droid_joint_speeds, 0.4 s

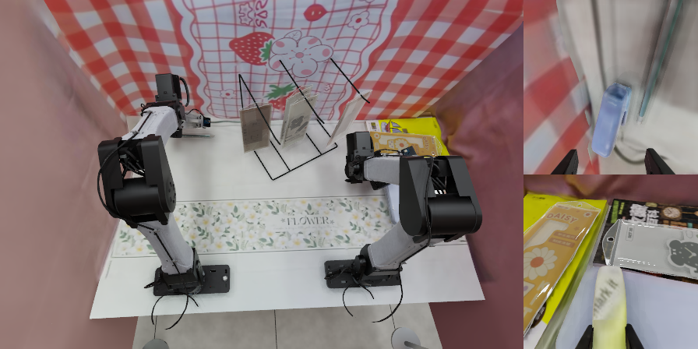R joints 0 100 38 -8 57 68, 289 -371 47, 18 -84 -51, -98 -20 -2, 23. L joints 4 112 76 -23 -18 98, 467 321 81, 46 36 -81, -88 8 -47, 52. Camera -30 55 799, 39 -3 -92, -4 -100 1

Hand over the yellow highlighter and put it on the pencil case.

[-0.01, -0.01, 0.01, -0.01, -0.02, 0.00, 0.82, 0.00, 0.00, 0.00, 0.00, 0.00, 0.00, 0.44]
